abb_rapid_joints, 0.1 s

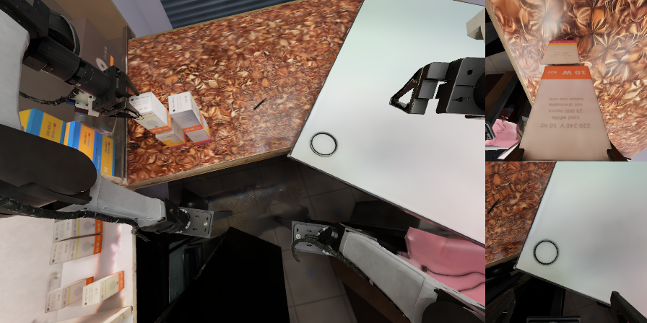R joints -13 78 99 -84 -6 -11, 276 -285 315, 46 -1 -89, -2 -100 0, 93. L joints 27 102 103 -93 15 -80, 298 339 213, 9 -24 -97, 95 30 1, 55. Camera 65 -6 567, 28 10 -95, 12 -99 -7
T_ROB_R: MoveAbsJ [-13.2,77.7,98.5,-83.8,-5.5,-10.8], vmax, fine, tool0;
T_ROB_R: g_MoveTo 93.2;
T_ROB_L: MoveAbsJ [27.1,102.1,103.0,-92.6,14.7,-80.3], vmax, fine, tool0;
T_ROB_L: g_MoveTo 55.0;

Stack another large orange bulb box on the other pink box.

T_ROB_L: MoveAbsJ [27.1,100.9,100.4,-92.6,14.6,-80.3], vmax, fine, tool0;
T_ROB_L: g_MoveTo 53.0;
